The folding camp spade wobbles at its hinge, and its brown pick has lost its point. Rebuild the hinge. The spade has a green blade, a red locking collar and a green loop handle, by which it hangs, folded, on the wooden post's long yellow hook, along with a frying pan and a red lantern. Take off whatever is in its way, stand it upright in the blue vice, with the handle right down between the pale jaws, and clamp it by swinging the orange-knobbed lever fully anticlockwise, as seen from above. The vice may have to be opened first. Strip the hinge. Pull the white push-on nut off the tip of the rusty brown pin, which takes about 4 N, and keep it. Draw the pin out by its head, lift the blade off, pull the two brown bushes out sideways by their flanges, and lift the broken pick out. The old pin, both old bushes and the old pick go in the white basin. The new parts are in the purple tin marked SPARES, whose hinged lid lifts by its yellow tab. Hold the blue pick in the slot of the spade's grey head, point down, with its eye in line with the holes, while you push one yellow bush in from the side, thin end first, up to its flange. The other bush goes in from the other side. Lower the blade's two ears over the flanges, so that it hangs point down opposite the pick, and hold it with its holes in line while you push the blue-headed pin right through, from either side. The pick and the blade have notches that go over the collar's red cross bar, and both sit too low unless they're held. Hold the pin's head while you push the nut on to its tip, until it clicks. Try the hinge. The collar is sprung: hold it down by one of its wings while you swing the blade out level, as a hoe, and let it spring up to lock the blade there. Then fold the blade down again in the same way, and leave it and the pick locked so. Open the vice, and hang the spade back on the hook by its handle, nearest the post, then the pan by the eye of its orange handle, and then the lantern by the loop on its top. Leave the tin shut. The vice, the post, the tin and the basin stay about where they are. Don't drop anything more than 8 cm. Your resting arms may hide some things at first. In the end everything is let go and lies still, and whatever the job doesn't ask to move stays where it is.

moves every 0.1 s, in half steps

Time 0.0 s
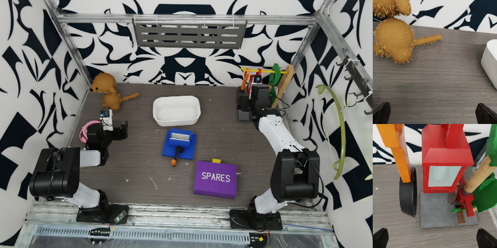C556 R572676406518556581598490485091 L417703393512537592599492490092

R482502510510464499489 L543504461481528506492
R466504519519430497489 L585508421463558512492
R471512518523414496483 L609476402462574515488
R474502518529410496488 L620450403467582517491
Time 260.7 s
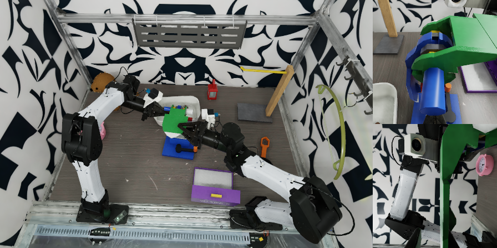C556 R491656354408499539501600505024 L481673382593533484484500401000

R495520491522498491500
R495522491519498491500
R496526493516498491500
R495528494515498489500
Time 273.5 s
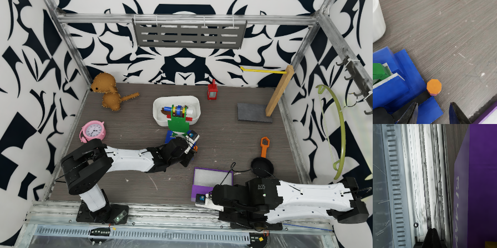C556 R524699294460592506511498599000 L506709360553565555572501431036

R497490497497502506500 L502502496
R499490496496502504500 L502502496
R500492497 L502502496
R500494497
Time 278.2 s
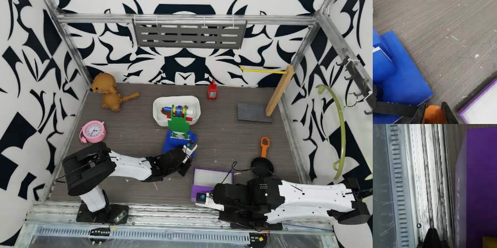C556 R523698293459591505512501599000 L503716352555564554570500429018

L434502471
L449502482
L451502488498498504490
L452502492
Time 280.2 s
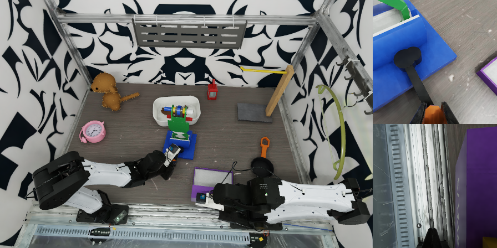C556 R523698293459591505512501599000 L486716348555565553570499429018

hold
hold
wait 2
R502488517500488500500 L499500501501500501521
R504474534500478500500 L499500501501500501521
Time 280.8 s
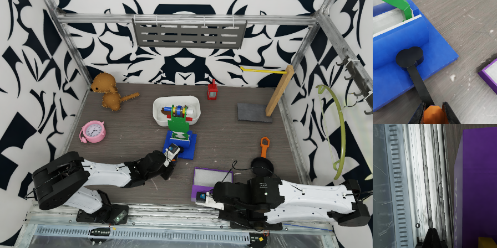C556 R523697295459591504512501599000 L486716349553564555572500430029

R505466560501480501500 L500502500500500500518
R503466572504478504500 L506502495
R504480580507480505500 L487488458493512504500
R503490584507482505500 L466474426488518508500
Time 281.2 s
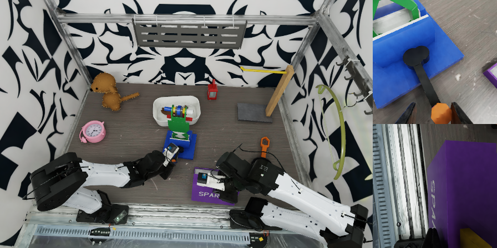C556 R525693309458591505514502599000 L484714348552565556572502431038

R504502585508482503500 L469446442494540497500
R501510588510484505500 L483438472498560489500
R500522589512486505500 L484456506499568487500
R501530591514490506500 L489462512499574487500
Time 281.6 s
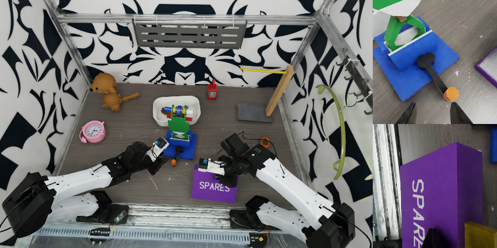C556 R526696321459591504514502599000 L477705349562560550564499423038

R500540586514492506500 L501442510501580480495
R499550582514494506500 L506424513506584473495
R499562568510494505500 L500416518507588469495
R500570557507496505500 L495414521505590466500
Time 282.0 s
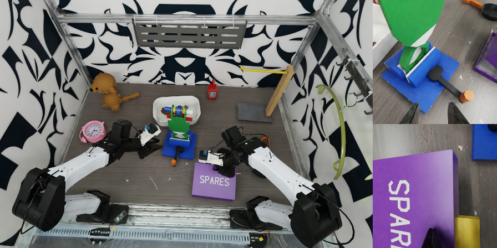C556 R528705334459591506514500599000 L471695361579554530538496408033

R502566536503496503500 L496412528503586465500
R506560516497498503500 L500410530502580463500
R504538504 L512418522498572464500
R501522499 L519424518495564467500
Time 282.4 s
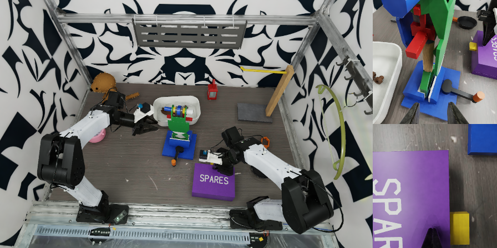C556 R528713339459591506514500599000 L469682376589545505506500400032

R502512493 L533434527497552470494
R502512490 L537440542499544472494
R504512486 L529458520494528476500
R504512486494498500500 L520472493488518481500
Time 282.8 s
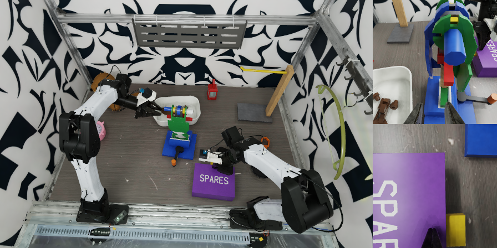C556 R528713339458591507513499599000 L472676387591540492488507401027

R504512486494498500500 L513484467484510485500
R504512486493498498500 L513482475485508484500
R504512486493500498500 L514482482488506484500
R504512486494500497500 L514482485488506484500
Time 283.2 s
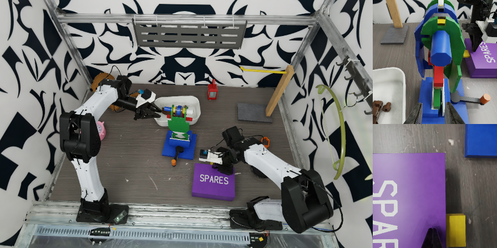C556 R528713339457590507513499599000 L472675384592538488485504401027

R504512486494500497500 L512484489491504487500
R504512486494500497500 L510488493493502490500
R505512488494500497500 L507494496495502494500
R505512488494500497500 L504498499
